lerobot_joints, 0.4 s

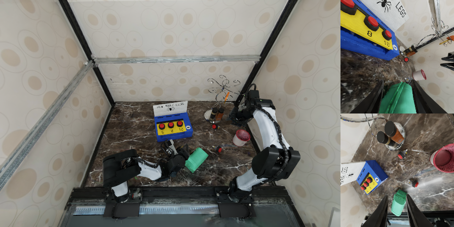R joints -9 90 93 -72 -17 30, 348 -311 244, 36 24 -90, -51 -76 -40, 35. L joints -72 98 34 43 -45 -67, 238 -34 127, 88 -40 -26, -8 -65 75, 55. Camera -135 40 883, 65 1 -76, 0 -100 -1
{"right_j1.pos": -9.4, "right_j2.pos": 90.0, "right_j3.pos": 92.6, "right_j4.pos": -72.5, "right_j5.pos": -16.9, "right_j6.pos": 29.6, "right_grip.pos": 38, "left_j1.pos": -71.6, "left_j2.pos": 98.1, "left_j3.pos": 33.5, "left_j4.pos": 42.8, "left_j5.pos": -44.6, "left_j6.pos": -67.3, "left_grip.pos": 59}

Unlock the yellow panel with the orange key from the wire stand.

{"right_j1.pos": 1.9, "right_j2.pos": 83.5, "right_j3.pos": 99.5, "right_j4.pos": -73.0, "right_j5.pos": 4.0, "right_j6.pos": 35.7, "right_grip.pos": 38, "left_j1.pos": -70.3, "left_j2.pos": 105.2, "left_j3.pos": 32.6, "left_j4.pos": 56.0, "left_j5.pos": -54.8, "left_j6.pos": -81.2, "left_grip.pos": 47}
